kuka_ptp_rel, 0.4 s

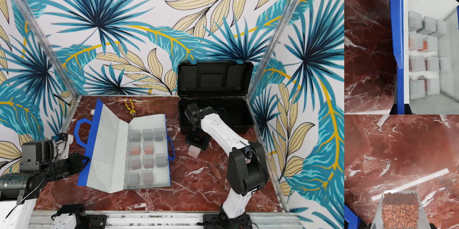R joints 22 99 81 -70 1 47, 302 -189 116, 2 -1 -100, -43 -90 0, 50. L joints 3 39 59 -70 22 -18, 176 248 245, 59 -34 -73, 7 -88 47, 5. Camera -111 -66 884, 62 -1 -78, 0 -100 1

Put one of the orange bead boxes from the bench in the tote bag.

R: PTP_REL {A1 2.06, A2 -0.47, A3 6.94, A4 -5.37, A5 0.70, A6 -5.86}
R: GRIP(38.8)
L: GRIP(0.0)
